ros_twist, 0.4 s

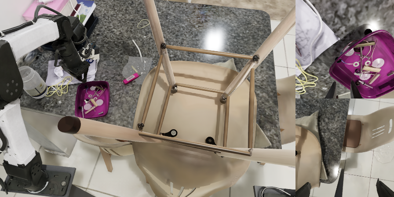R 276 -438 315, 50 2 -87, 2 -100 -1, 92. L 372 338 76, -6 -5 -100, -50 -86 7, 18. Camera -93 -4 707, 53 10 -84, 11 -99 -5

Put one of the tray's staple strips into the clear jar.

right_twist: {linear: {x: 0.000, y: 0.000, z: 0.000}, angular: {x: 0.00, y: 0.00, z: 0.00}}
right_gripper: {position: 0.092}
left_twist: {linear: {x: -0.112, y: -0.049, z: 0.001}, angular: {x: 0.07, y: 0.00, z: -0.29}}
left_gripper: {position: 0.017}
